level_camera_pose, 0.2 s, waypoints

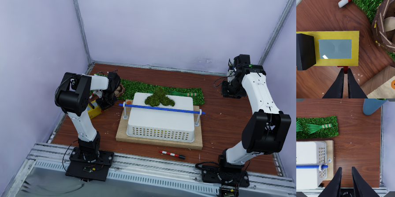R 384 657 684, 6 90 43, 99 0 -14, 26. L -223 831 759, -22 94 25, 75 0 66, 11. Camera 882, 1 71 71, 100 -1 0
R596664421506590543599500486026 L444708440478594525575500566011

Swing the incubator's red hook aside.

R596664421506590543599500485026 L445709440462592511572522566007
